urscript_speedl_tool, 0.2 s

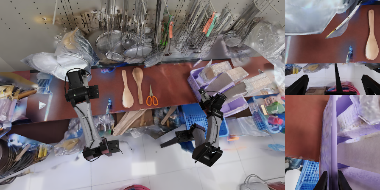R 578 989 425, 16 69 70, 79 -52 33, 19. L -200 822 354, -7 89 45, 99 0 14, 92. Camera 1121, 12 91 39, 99 -13 0

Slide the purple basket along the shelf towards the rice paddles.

speedl(in_tool([0.074, -0.095, -0.005, -0.02, -0.07, 0.06]), a=5) # right
rq_move(255) # right
speedl(in_tool([0.000, 0.000, 0.000, 0.00, 0.00, 0.00]), a=5) # left
rq_move(0) # left
